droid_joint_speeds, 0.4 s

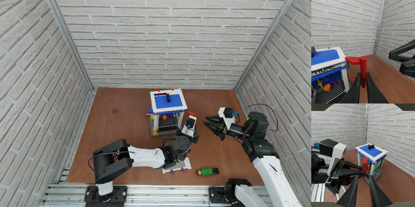R joints -1 48 42 -15 -59 -19, 250 -167 308, 51 84 -18, 86 -51 1, 23. L joints -70 104 57 47 -43 -2, 275 -115 258, 90 -44 2, -44 -89 5, 11. Camera -121 68 897, 62 0 -78, 1 -100 1

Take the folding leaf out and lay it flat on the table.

[-0.01, 0.00, 0.00, 0.01, -0.03, 0.00, 0.73, -0.03, -0.22, 0.24, -0.82, 0.11, 0.06, 1.00]
